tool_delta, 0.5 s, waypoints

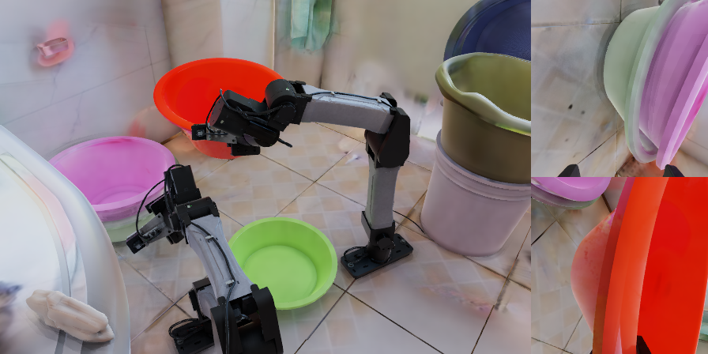R -75 517 790, -41 49 77, -3 -85 53, 19. L -246 695 681, -55 63 55, -51 -78 38, 58. Camera 875, 0 64 77, 100 0 0

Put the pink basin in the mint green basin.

R537519497493511495481 L500500500500500500499
